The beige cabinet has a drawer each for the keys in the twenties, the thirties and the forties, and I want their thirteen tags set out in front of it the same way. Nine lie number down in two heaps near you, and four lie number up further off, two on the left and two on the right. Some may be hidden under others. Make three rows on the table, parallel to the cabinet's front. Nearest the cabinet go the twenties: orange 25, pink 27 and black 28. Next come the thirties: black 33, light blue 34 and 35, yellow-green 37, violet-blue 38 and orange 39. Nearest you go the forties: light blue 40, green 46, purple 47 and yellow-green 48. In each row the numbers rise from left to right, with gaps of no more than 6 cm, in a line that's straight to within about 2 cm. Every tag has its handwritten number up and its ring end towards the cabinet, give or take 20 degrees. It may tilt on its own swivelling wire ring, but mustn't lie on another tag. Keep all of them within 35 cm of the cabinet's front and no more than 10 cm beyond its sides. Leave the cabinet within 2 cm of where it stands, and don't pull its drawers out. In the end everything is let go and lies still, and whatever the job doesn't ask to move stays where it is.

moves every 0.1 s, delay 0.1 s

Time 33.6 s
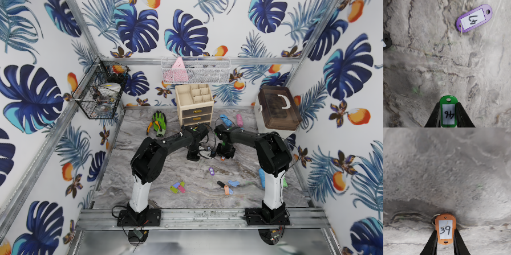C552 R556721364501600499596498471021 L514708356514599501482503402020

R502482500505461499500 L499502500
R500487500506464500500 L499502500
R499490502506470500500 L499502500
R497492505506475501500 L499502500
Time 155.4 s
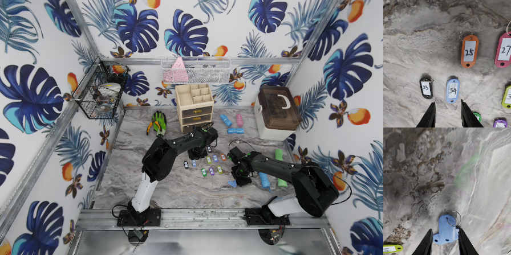C552 R570717327499600500532500405032 L510708359480597510595517525032

R502512498
R502511497
R502509497
R502509496
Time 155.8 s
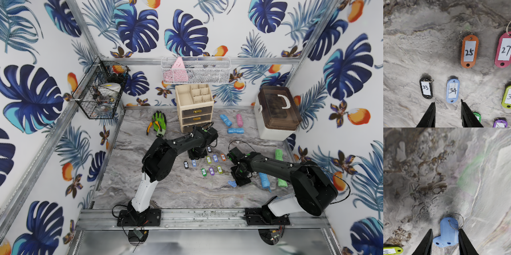C552 R569718328498600500532501405032 L510708359480597510595517525032

R503509496
R503509496
R502508496
R501504499
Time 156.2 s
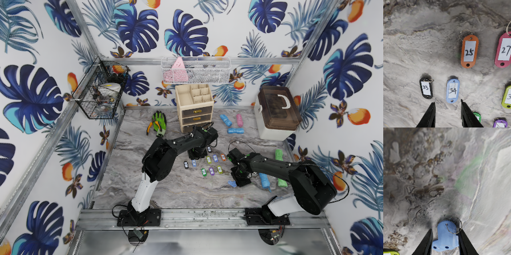C552 R570720327500600499533499405032 L510708359480597510595517525032

hold
hold
hold
hold
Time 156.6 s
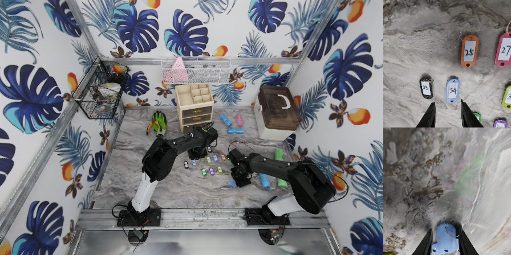C552 R570720327499600499533500406032 L510708359480597510595517525032

hold
R500501499500500500481
R500501499500500500481
R500500499500500500489
R500500500500500500491
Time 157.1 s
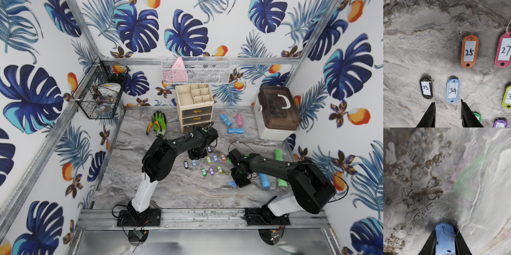C552 R570721327499600499533500406023 L510708359480597510595517525032

R500487499500500500491
R500474499500500500491
R500465500
R499459502
R500471499
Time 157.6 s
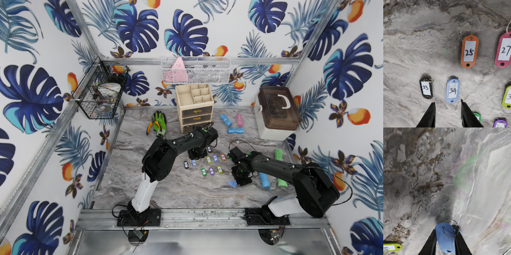C552 R569713328498600501533501406023 L510708359480597510595517525032

R502483496
R503491495
R501492498
R499492500
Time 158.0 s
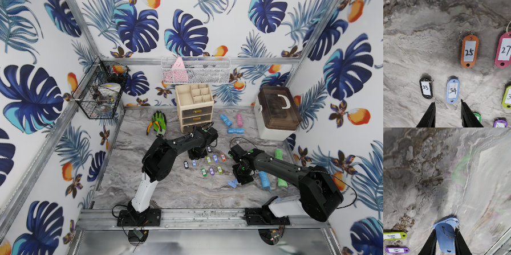C552 R570711326500600498533499406023 L510708359480597510595517525032

R498492502
R498493502
R498495502
R499498500
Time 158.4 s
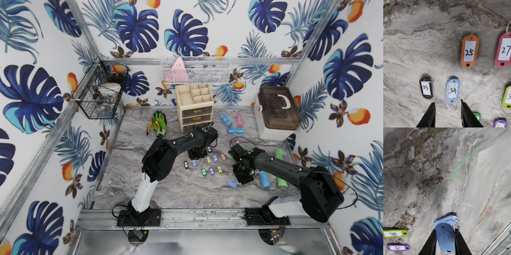C552 R570709327500600499533499406023 L510708359480597510595517525032

hold
hold
hold
hold
R490495506503498506490 L500493496499500492524
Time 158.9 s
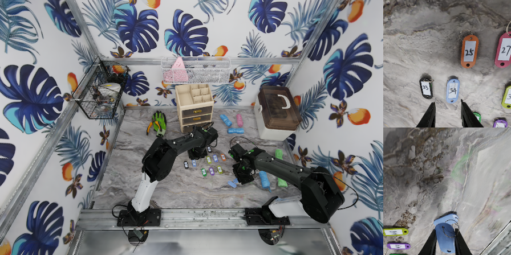C552 R570709327500600499533499406023 L510708359480597510595517525032

R481490510506495512490 L501487492498500483524
R465481518513490525490 L503474487496500465513
R452475524518485536490 L509457489496498449500
R445472527522481545490 L516448491497498437500
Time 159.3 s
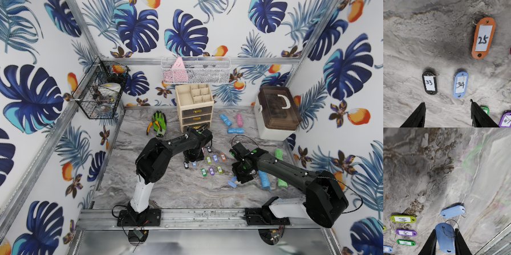C552 R563704330482598509538515409023 L506707353499600502596500528056

R443474526524478548490 L524448493498499431500
R441474525525476551490 L529452490497502428500
R438469527528474554490 L531451489498503427500
R438462529531474554490 L531445490500504427500
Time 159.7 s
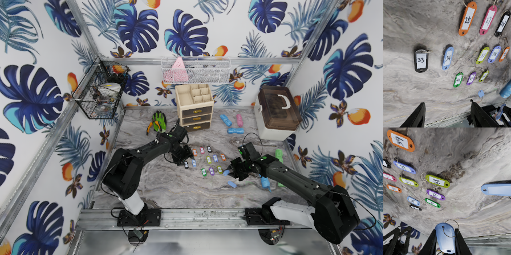C552 R550700335441578519537547420023 L505700348557582499576448540056

R439456529533474554490 L529437492502503429500
R444452527533476550490 L525433495504504437500
R449448524532478548490 L520432497507504445500
R454446522531481545490 L515433498509505454500
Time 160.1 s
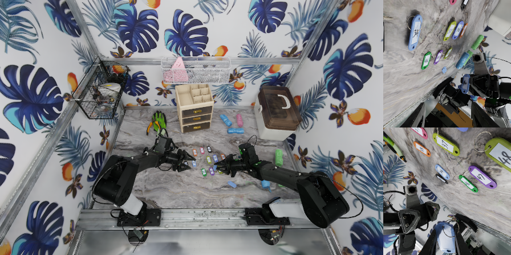C552 R535695343412544517524573436023 L510694344591541501535420548056

R456446519530482543490 L509438496509504460500
R462449513527484538490 L505448494508504468500
R466451508525485533490 L502454492508504473500
R475454503522487526490 L504458493509504479500
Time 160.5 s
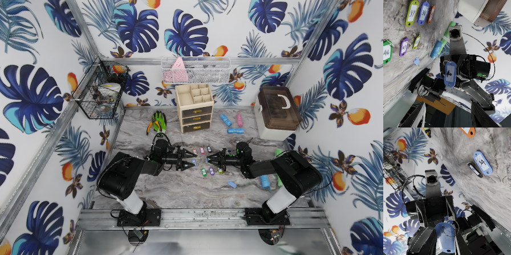C552 R525691349402516513507584446023 L513687345599516503512414549056

R486458499520491520490 L506462494510504485500
R496465494516494513490 L513467495511504490500
R500477493512495508490 L519475494510503493500
R500487493508495505490 L524481495508503495500
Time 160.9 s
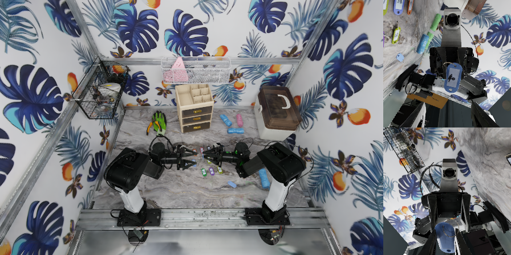C552 R522682350401501510497590456023 L515682343600506502505412547056

R500490493507496504490 L525484500507501496500
R500492494506496504490 L520485504507500496500
R500494496506497503490 L517486504506499496500
R500496497504498502490 L511487504506499496500
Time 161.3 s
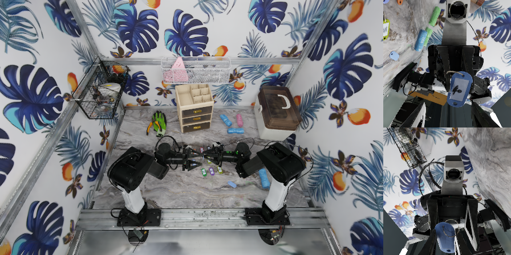C552 R522681349400498507496591459023 L522681343600506500505411545056

R500496499503499501490 L507486503506499496500
R501497500 L504485503506500496500
L504484502507500496500
L504484502507500496500
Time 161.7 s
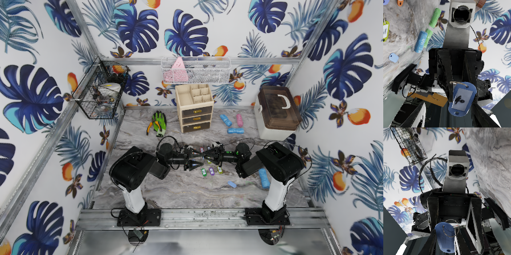C552 R521680349400497506495592461023 L522682343600506501505411546056

L503484502507500496500
L503486502506500496500
L501489500505500497500
L501492499503501498500
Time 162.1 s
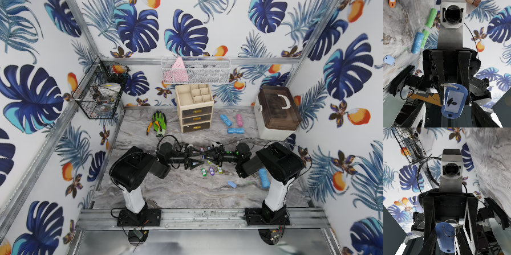C552 R522680348400497506495592461023 L523679344600504502503409542056

L500496498
L500497498
L500498498
L500498498
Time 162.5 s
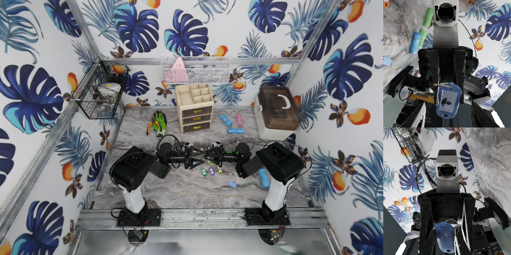C552 R522680348400497506495592461023 L523678344600503501502409541056

hold
hold
hold
hold
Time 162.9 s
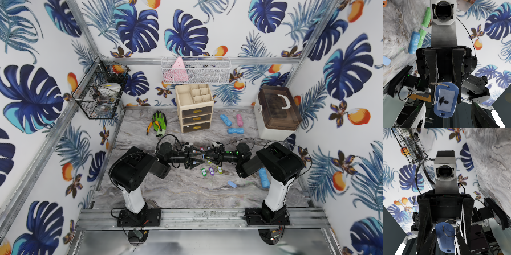C552 R522680348400497506495592461023 L523678344600502501502408540056

hold
L499502499499500501460
L498503499499500501460
L498504499499500501476
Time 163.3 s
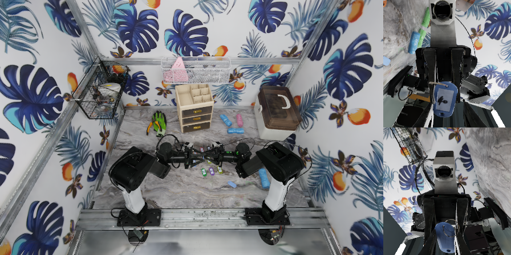C552 R522679349400497506495592462023 L523678344600503501502409541021

R500503499 L498502500500500500492
R500502499 L498502500500500500493
R500502499 L498502500500500500493
R500503499 L498502500
R500502499 L498502500
R500502499 L498502500
R500502499 L499502499
R500502499 L499502499
R500502499 L499502499
R500502499 L499502499
R500502499 L500502498
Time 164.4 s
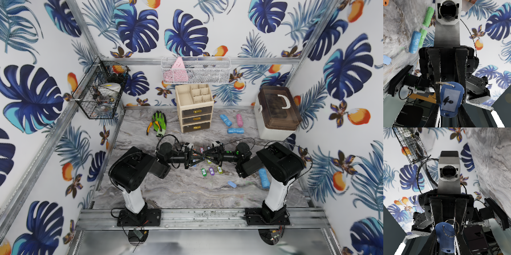C552 R521679349400497506495592462023 L523678344600503501502409541021

R501502500 L500502498
R501502500
hold
hold
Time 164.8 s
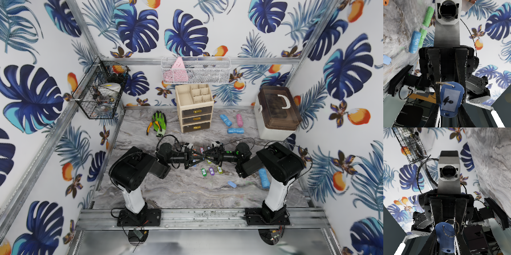C552 R521679348400497505495592462023 L523678344600503501502409541021

R500502500500500500514
R501501500500500500511
R513501499500500499508 L493502500500500502490
R524500499502500498500 L486504502500499504490
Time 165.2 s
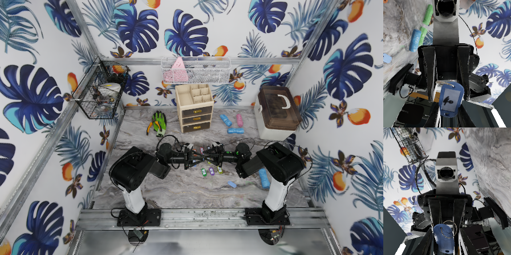C552 R522681348400498506496592460033 L523678342600502499503408540021

R534499498505498494500 L485510500500499511490
R536494496508495490500 L488513498501500517490
R532494493509493487500 L493519495502502524490
R527501491507492485500 L495527495500502530490
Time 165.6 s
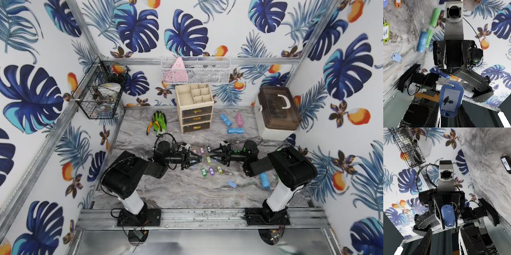C552 R534679349401506508503594465033 L519679342599513499513408536021

R523507492505491484500 L495539494499502540490
R523512492503491484500 L492548490499501549490
R527512489502492483500 L491553484500502559490
R531509486503491482500 L487555479501504567490
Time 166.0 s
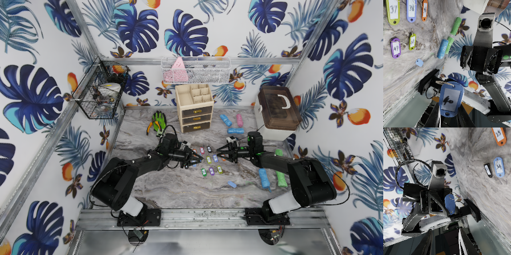C552 R542680351403522505520594472033 L521686343590543498541415534021

R539505484505490479500 L481557478502504573490
R545504484507490476500 L473562479502503576490
R544507482505491478500 L463566481502501575490
R538509479502491481500 L458561483503500574490
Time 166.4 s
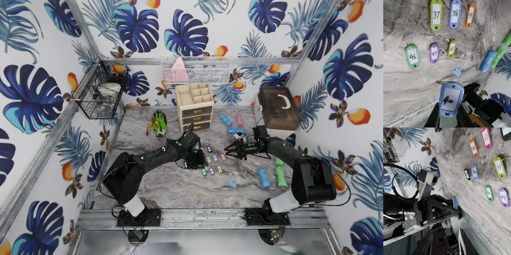C552 R555680353409540505539590483033 L526699337549587494585454525021

R521508478499491488500 L458550489504500562490
R509504484498493494500 L460539493505499550490
R503501491499495498500 L461529497504498534490
R501499497499497499500 L467521499503497523490
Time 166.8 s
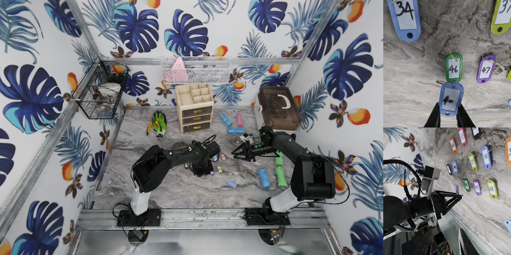C552 R560682348413549499549586485033 L522715334505600495598497521021

R500498500 L475514500503498515490
R500497501 L479513498502498512490
R500497502 L480510497501499511490
R500498501 L482507497500499510490
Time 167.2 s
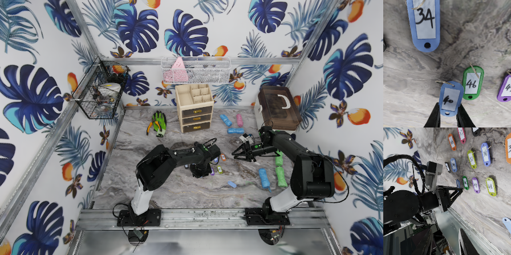C552 R561682348413550498550586486033 L520718335500600496597501522021

L483503497500499509490
L483502497500499509490
L483502496500499509490
L482502496500499510490
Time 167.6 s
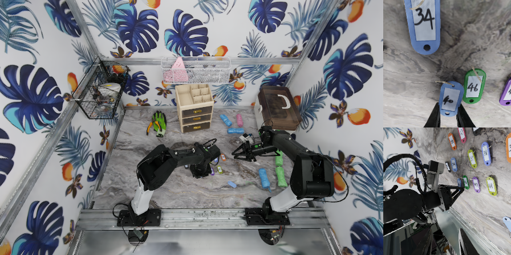C552 R561682347413550497550586486033 L520719335500600497597501522021

L483502495500499509490
L486502495499499508490
L490501495499500506490
L494500496499500503490
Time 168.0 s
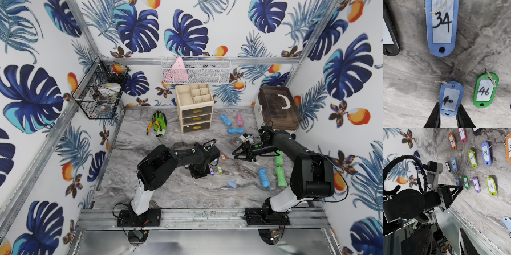C552 R561682348413550497550586486033 L516719334493600497597508523021

L498499498
hold
hold
hold
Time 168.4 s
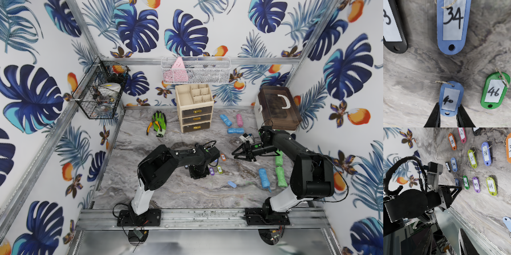C552 R561682348413550497550586486033 L515719334491600497597509523021

R499506494504495495500 L501499500500500499514
R499512488507489489500 L501499500500500499513
R499522479513479478500 L501484500500500499509
R499528472518470468500 L501470500
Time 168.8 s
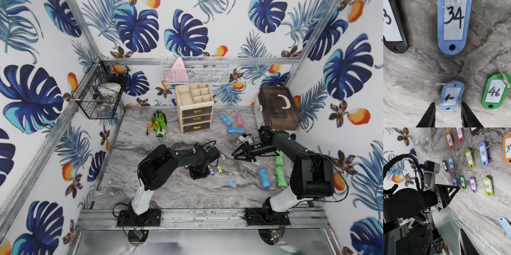C552 R560685345418556493557582493033 L515719334491599496597510523033

R501530469522464461500 L485462501
R506529470525461458500 L472456504502500497500
R510529474527461456500 L461463504501500497500
R514532476527461455500 L455476504
